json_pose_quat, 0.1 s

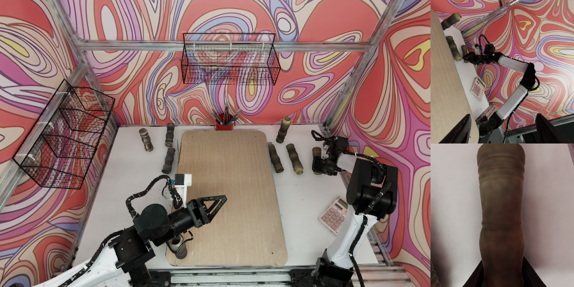R 449 -431 16, 44 -4 -90, -26 -96 -9, 36. L 158 44 313, 49 -87 -2, -37 -23 90, 69. Camera -112 61 894, 63 -2 -78, -2 -100 1
{"right": {"position": [0.449, -0.431, 0.016], "rotation": [0.012, -0.964, 0.140, -0.225], "gripper": 0.036}, "left": {"position": [0.158, 0.044, 0.313], "rotation": [0.620, 0.714, 0.024, 0.325], "gripper": 0.069}}

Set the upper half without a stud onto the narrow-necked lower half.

{"right": {"gripper": 0.030}, "left": {"position": [0.167, 0.048, 0.327], "rotation": [0.635, 0.691, 0.051, 0.343], "gripper": 0.070}}
